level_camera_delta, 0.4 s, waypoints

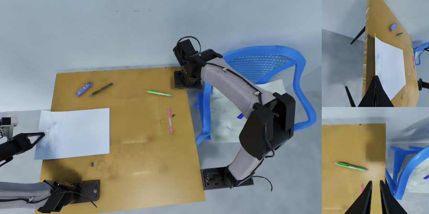R 128 624 351, -1 97 26, 100 -1 9, 19. L -472 695 134, 49 63 61, 75 -66 8, 1. Camera 729, 4 93 36, 100 -5 0

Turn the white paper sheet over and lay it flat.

R500500500500500500501 L494478499500500505499
